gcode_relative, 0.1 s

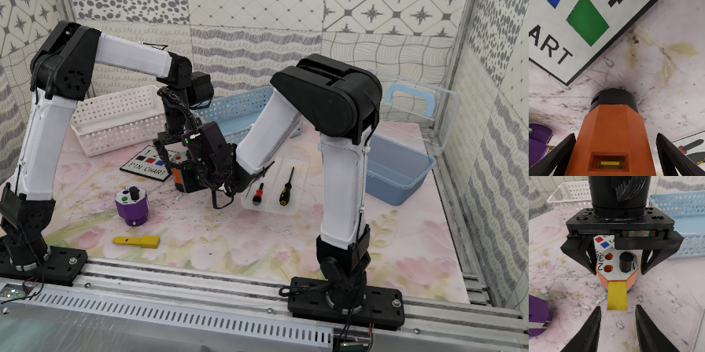R 246 39 95, 70 52 -48, 59 -81 -3, 38. L 316 88 58, -18 -11 -98, 58 -81 -2, 85. Camera -486 -237 638, 80 13 -59, 16 -99 0

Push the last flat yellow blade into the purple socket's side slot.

T1 G91 G1 X-9.6 Y3.5 Z-0.6 A-0.6 B0.0 C3.6 S38.4
T2 G91 G1 X-0.8 Y0.4 Z10.7 A0.1 B0.2 C0.0 S85.6
